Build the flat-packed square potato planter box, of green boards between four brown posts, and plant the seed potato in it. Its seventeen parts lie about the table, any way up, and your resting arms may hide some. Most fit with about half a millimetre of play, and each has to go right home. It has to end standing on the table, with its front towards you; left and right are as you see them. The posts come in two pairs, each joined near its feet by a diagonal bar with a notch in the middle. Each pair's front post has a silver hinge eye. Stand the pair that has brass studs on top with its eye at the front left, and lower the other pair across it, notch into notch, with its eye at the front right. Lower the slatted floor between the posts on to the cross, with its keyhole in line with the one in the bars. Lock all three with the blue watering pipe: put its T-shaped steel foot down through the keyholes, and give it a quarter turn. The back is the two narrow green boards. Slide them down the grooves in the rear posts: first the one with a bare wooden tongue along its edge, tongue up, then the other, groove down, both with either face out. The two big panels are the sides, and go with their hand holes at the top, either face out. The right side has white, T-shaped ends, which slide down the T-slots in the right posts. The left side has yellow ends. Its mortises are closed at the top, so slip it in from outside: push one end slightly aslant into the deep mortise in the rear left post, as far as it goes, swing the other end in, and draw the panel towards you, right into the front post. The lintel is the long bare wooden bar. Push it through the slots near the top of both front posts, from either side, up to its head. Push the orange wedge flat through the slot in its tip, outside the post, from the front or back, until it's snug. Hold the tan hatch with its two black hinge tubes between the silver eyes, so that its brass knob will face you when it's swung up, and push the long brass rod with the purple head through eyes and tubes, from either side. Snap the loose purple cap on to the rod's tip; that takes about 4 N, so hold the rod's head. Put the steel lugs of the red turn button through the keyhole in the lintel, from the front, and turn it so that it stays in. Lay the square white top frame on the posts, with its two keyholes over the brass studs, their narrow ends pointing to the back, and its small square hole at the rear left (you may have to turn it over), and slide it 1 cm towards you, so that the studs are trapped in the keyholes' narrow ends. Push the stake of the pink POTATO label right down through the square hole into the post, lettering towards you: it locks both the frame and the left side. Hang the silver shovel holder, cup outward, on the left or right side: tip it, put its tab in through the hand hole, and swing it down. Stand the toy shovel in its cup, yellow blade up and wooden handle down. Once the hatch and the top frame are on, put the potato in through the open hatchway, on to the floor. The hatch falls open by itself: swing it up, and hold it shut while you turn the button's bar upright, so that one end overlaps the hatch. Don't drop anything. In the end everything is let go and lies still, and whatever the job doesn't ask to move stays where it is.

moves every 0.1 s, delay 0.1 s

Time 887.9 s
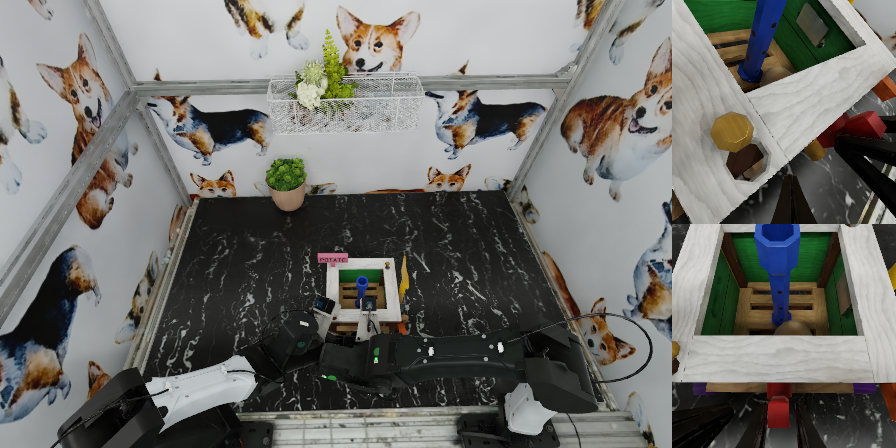C549 R516694331498569572600502501022 L504701330567559545573459445000

hold
hold
hold
R500494493 L495496497
R500487486 L491492494
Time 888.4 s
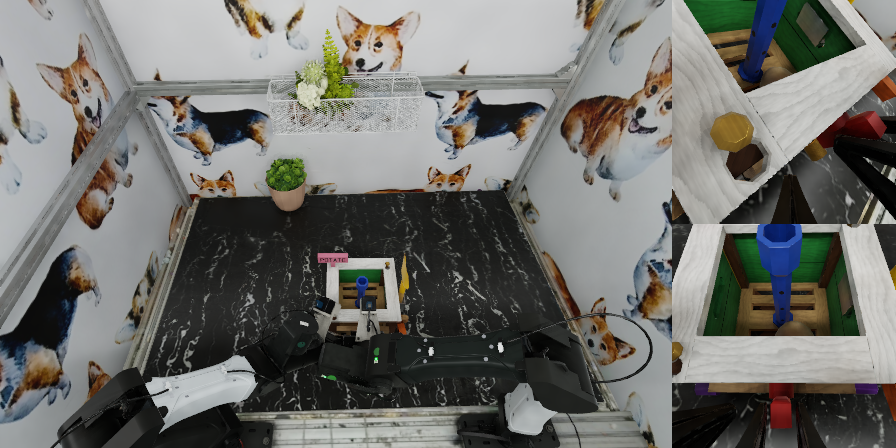C549 R516694331498569572600502501022 L504701330567559545573459445000

R505477478500499501506 L487490491
R510468472501497501506 L484495489
R514472478 L486504489497500504500
R526475493503493501510 L480504486496501505517
